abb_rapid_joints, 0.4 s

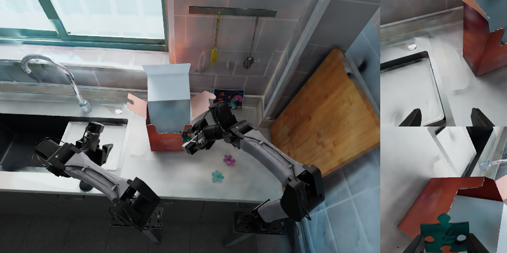R joints 36 84 70 -33 -31 -95, 264 55 222, 16 76 -63, 53 47 71, 45. L joints 63 63 62 -72 53 74, 206 368 238, 78 -21 -59, -30 -95 -5, 53. Camera -171 42 967, 54 1 -84, 5 -100 2
T_ROB_R: MoveAbsJ [35.6,83.5,70.0,-33.5,-31.2,-94.9], vmax, fine, tool0;
T_ROB_R: g_MoveTo 45.2;
T_ROB_L: MoveAbsJ [62.9,63.4,62.1,-72.5,52.7,74.4], vmax, fine, tool0;
T_ROB_L: g_MoveTo 53.5;

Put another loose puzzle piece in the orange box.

T_ROB_R: MoveAbsJ [42.2,105.2,107.0,-47.1,-16.1,-95.1], vmax, fine, tool0;
T_ROB_R: g_MoveTo 40.3;
T_ROB_L: MoveAbsJ [62.9,64.2,60.8,-74.1,54.4,75.1], vmax, fine, tool0;
T_ROB_L: g_MoveTo 53.2;
